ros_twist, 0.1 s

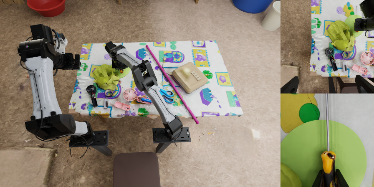R 487 55 13, 32 -5 -95, -2 -100 5, 22. L 278 270 312, 47 -1 -88, -1 -100 1, 95. Camera -190 -35 885, 47 -3 -88, -5 -100 1

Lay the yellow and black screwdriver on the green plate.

right_twist: {linear: {x: -0.003, y: 0.022, z: 0.005}, angular: {x: 0.02, y: -0.03, z: -0.01}}
right_gripper: {position: 0.000}
left_twist: {linear: {x: 0.000, y: 0.000, z: 0.000}, angular: {x: 0.00, y: 0.00, z: 0.00}}
left_gripper: {position: 0.095}
